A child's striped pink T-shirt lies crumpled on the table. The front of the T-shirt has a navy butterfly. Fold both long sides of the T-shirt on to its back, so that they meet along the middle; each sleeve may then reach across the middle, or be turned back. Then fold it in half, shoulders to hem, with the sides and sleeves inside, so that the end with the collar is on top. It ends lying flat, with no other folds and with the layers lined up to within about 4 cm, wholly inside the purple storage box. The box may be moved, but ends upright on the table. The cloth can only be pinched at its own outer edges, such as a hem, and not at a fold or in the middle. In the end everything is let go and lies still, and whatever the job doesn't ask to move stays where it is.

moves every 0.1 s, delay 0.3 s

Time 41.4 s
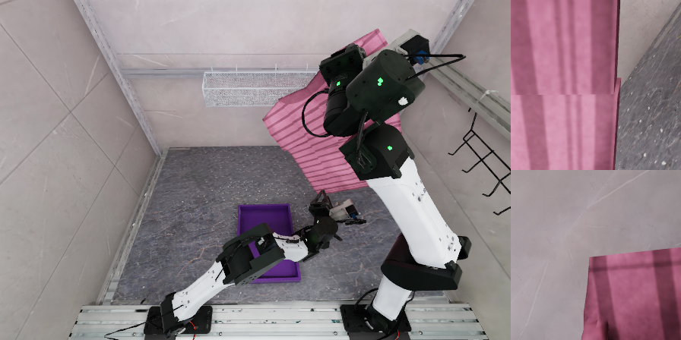C550 R550538362528477593563578500012 L566664357529498596556582485033

L501501505
L500502504499500500490
L500503502499500500490
L500502500500500500494
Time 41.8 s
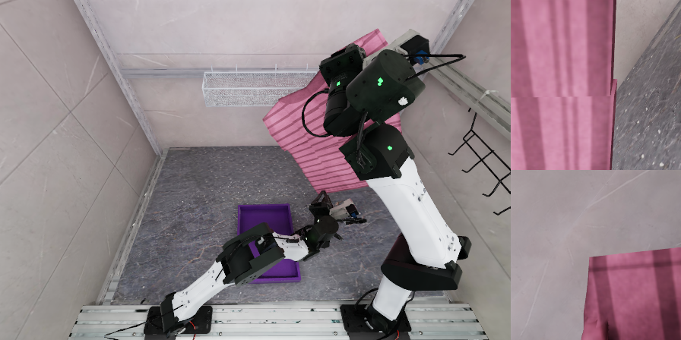C550 R550538362528477593563578500012 L567664358530499596556581484029

L500500499
hold
hold
L500498500500500499490
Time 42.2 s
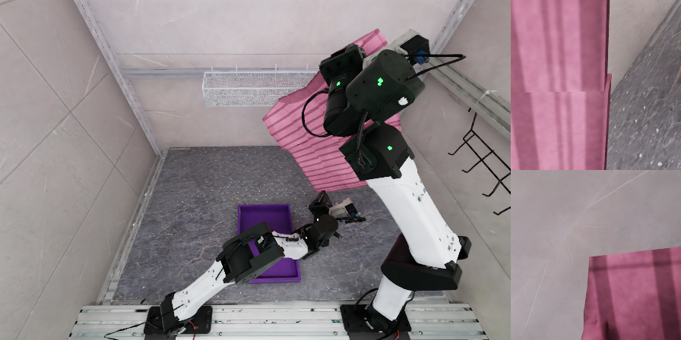C550 R550538362528477593563578500012 L567665359530500595556581483020

L500498500500500499490
L500498500500500499494
hold
hold
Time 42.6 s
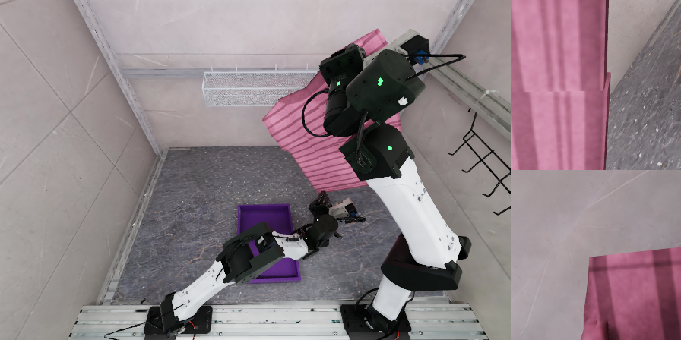C550 R550538362528477593563578500012 L567665358530500595556581483014

hold
L500498500501500500489
L500498500501500500489
L500499500501500500489
hold
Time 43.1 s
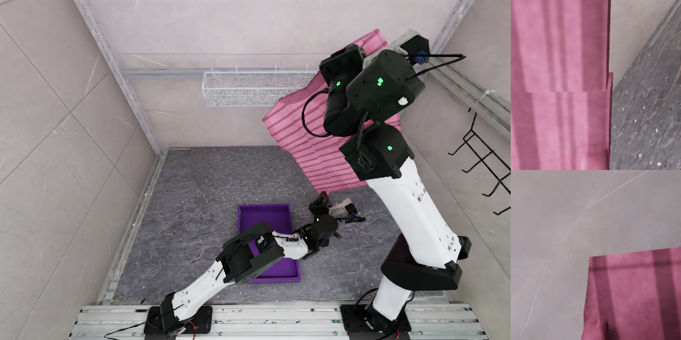C550 R550538362528477593563578500012 L567665359530500595556581483012

hold
hold
hold
hold
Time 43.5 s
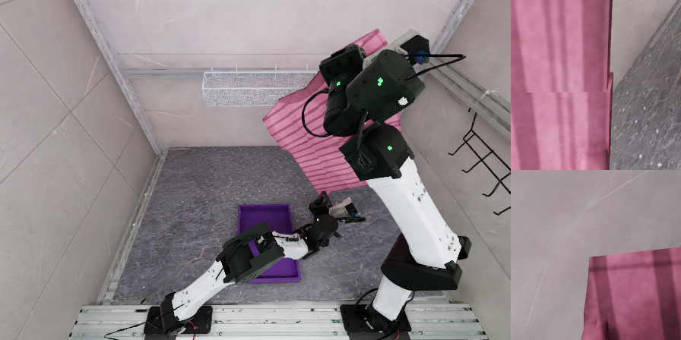C550 R550538362528477593563578500012 L567665359530499595556581483011

hold
hold
hold
hold
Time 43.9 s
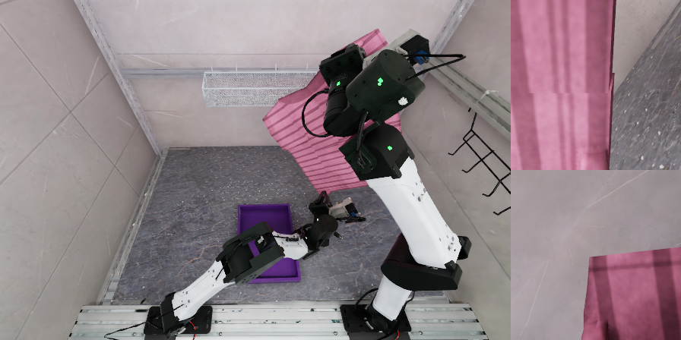C550 R550538362528477593563578500012 L567664359530499595557581483011

hold
hold
hold
R504504501500501502490 L487493499500502502490
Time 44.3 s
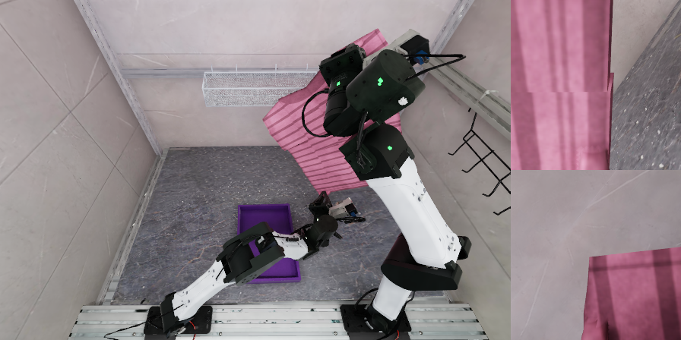C550 R550538362528477593563578500012 L567664359530499595556581483011

R507507503499501504490 L474486497500503505490
R510510503499501506490 L461478496500504507490
R513503498501501507490 L470465499502503502490
R516502497502501509490 L472452499503504499490
R518500495502501510490 L471453496503505500490
R521501495503501512490 L462460493502506504490
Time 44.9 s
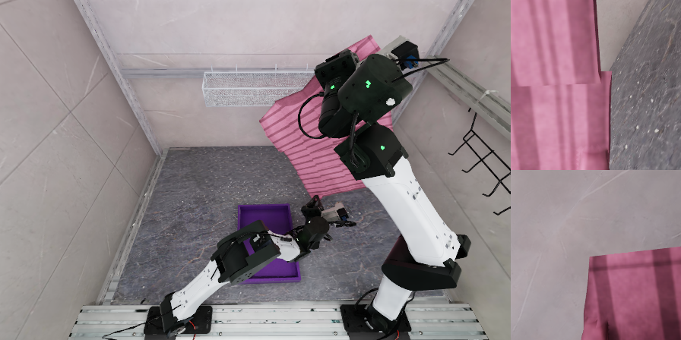C550 R549542365529480594562578498012 L559669358532505595547586480011

R518498494503501510490 L471466496502504502490
R518500495503501510490 L471467496502504503490
R517499495503501511490 L470471494501505505490
R519503497502501511490 L462473491501506508490
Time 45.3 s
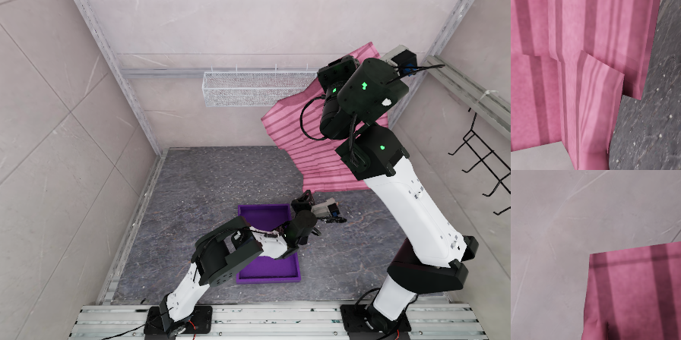C550 R551545366531482594558581496012 L549659358535504594545587479011

R516499495503501510490 L470474495501504505490
R516502495502501509490 L470472495502504504490
R515504496501501510490 L469475494501505506490
R518506497501501510490 L462476491500506509490
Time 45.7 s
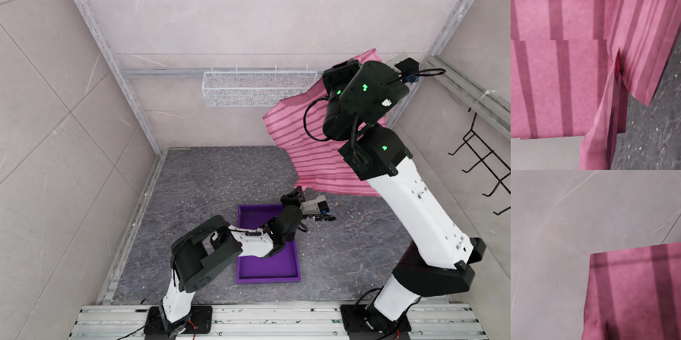C550 R554547367533484593553585496012 L540652357538505592540589478011

R515503496501501509490 L470477494500504506490
R515507496500500509490 L472473494501505505490
R514509496500500510490 L472477493501506507490
R516515498499500511490 L466477493501507510490
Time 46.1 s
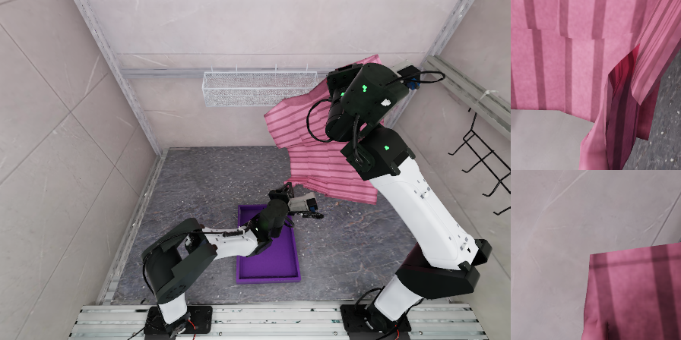C550 R557550368535486593547588495012 L530645357541506591534591478011

R513509497499500509490 L473480494501505507490
R512512497499499510490 L475477494501505507490
R512515497498499511490 L476479493501506509490
R514520498497499512490 L471475493501507511490
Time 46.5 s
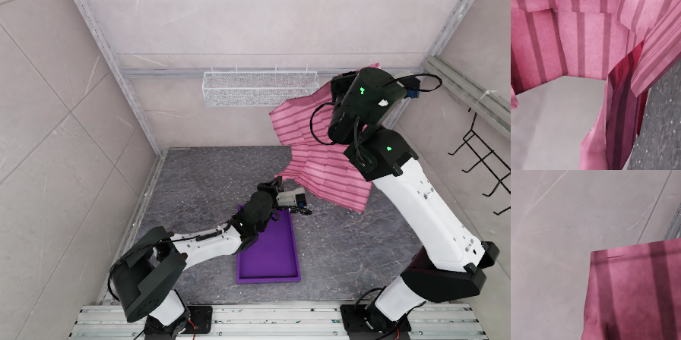C550 R560555369537491593541591493012 L521637358544506590529593479011

R513514497498499510490 L475477494502505508490
R512516497497499511490 L477474493502506508490
R512518497497499512490 L478473494502506508490
R514522498496499513490 L473465494503507509490
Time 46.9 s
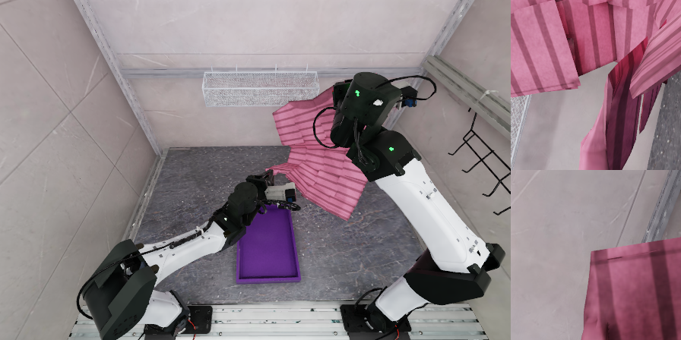C550 R563561370537497593533594490012 L513629358547507588522596480011

R512517497497500510490 L477465494504505505490
R512517497497500511490 L478463492504506505490
R512517497497500511490 L479466492503507507490
R514522498497500512490 L474463493503508508490
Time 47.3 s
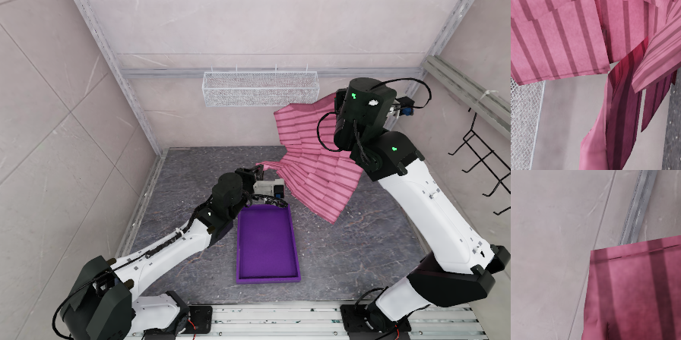C550 R565568372535504593525596486012 L505623359550510586514597481011

R513515496498500510490 L478467492503506506490
R511516496498500511490 L479466490504507506490
R511516497498500512490 L479468490503508507490
R513521497496500513490 L475463492503508508490
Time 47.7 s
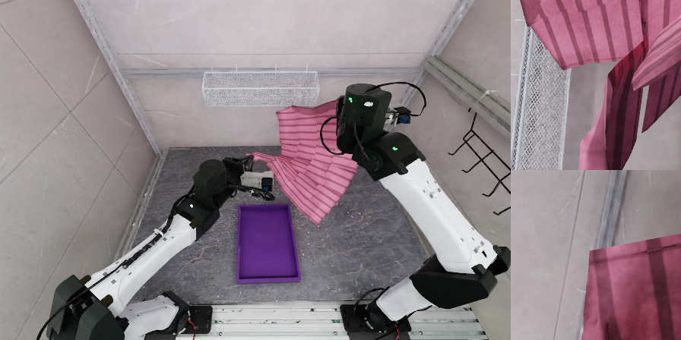C550 R567576373534512593517597481012 L497613360552510585507598484011

R511515496498500510490 L480468490504506505490
R506519497497499510490 L488465490504508504490
R503525497496498510490 L491465494503509504490
R504526497495498510490 L492462498503509504490
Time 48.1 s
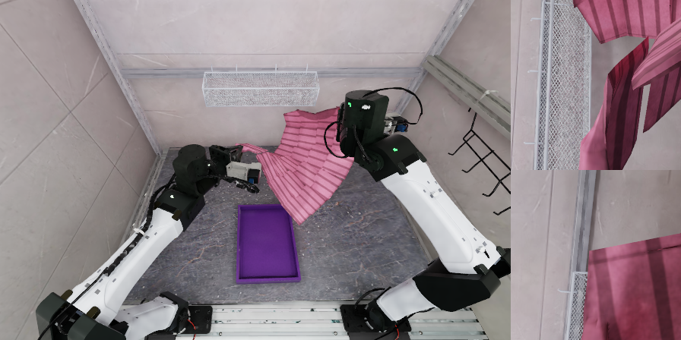C550 R569583374532520593509597477012 L489604362555511583500599486011

R500531498494498509490 L496461505502509503490
R496532498494496508490 L505468507500510502490
R493534498494496508490 L510470510499511501490
R491535498494495507490 L511470511499510500490
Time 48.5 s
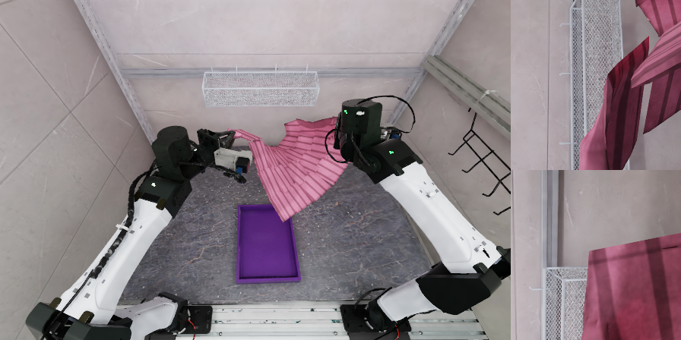C550 R569593375528528592503595470012 L486591363560508580497600492011

R490533499495495508490 L511467511500510499490
R489532500495495508490 L511464511500510499490
R494515500499497507490 L507475504499507499490
R493515501499497507490 L507476504499507499490
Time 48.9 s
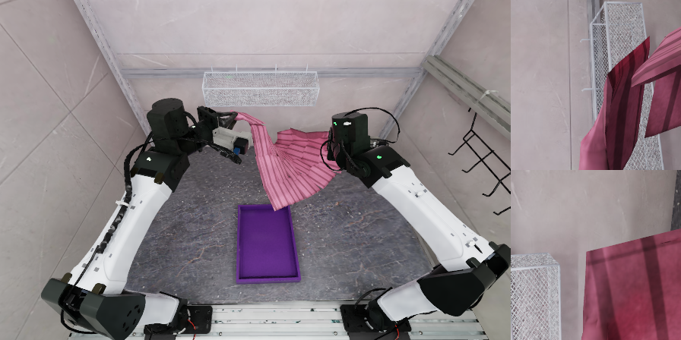C550 R566608376521540589501591459012 L489581369567508574495600494011

R492520503498496507490 L508476506498508499490
R490531503495495507490 L509467512499509498490
R493522503497497506490 L506479507498506499490
R495510503500499504523 L502495498496504500490
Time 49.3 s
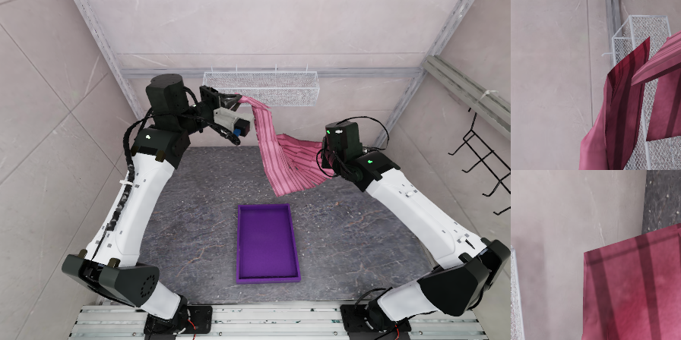C550 R562618376514547587499588452012 L492571374572505569496600496011

R498500503502501503523 L500504492494503500490
R500499503502502502519 L499501491496502500490
R501500503502502502500 L498498492
R501500502 L498496493
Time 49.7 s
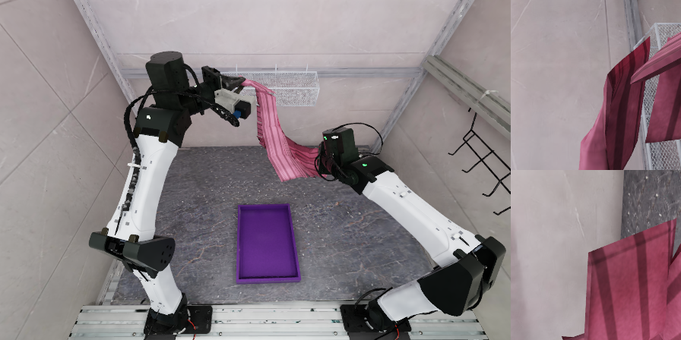C550 R560625376508552585498585448023 L494564379576503565497600498011

R501501502 L498495494
R505495488503497498500 L499494494
R508488475506492495500 L500494495
R508486475506492495500 L500495496
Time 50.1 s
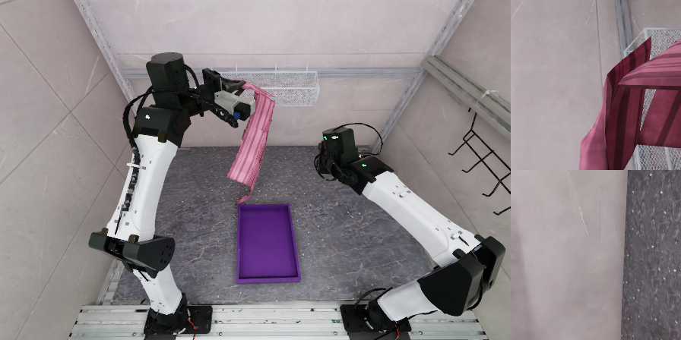C550 R560624377507551586497586449033 L494566378577506564496600495011

R508472474509490495508 L500495496
R506470478510490495508 L499495496
R506479476508489494505 L500496497
R504485483505492495500 L499497497
